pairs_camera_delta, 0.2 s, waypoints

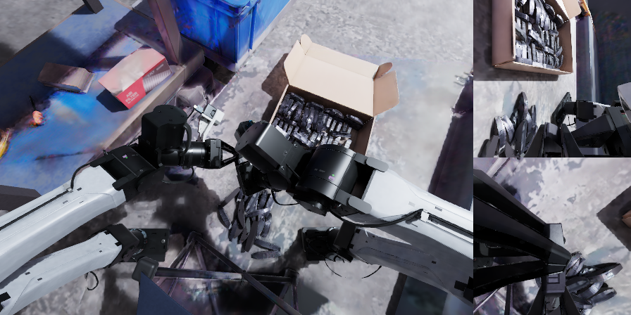R 18 41 446, -42 8 90, 86 -26 43, 15. L -1 -6 446, 88 2 48, 48 0 -88, 17. Camera 610, 0 -29 -96

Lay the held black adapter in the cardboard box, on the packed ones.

R: position x=-1 y=+2 z=+2 rotation rx=-0.5 ry=+0.1 rz=-0.4 grip=-15 | L: position x=+1 y=-5 z=-5 rotation rx=+0.7 ry=+0.9 rz=-0.8 grip=+15
